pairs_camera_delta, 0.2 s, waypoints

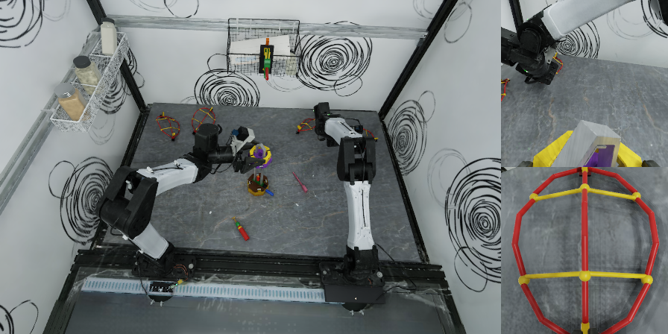R 405 -125 1160, 69 11 72, 0 99 -16, 5. L 28 -47 871, 96 -6 28, 21 81 -54, 66. Camera 930, 1 -55 -84

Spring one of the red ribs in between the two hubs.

R: position x=-38 y=-9 z=-53 rotation rx=-1.4 ry=-13.7 rz=+3.5 grip=-5 | L: grip=-41
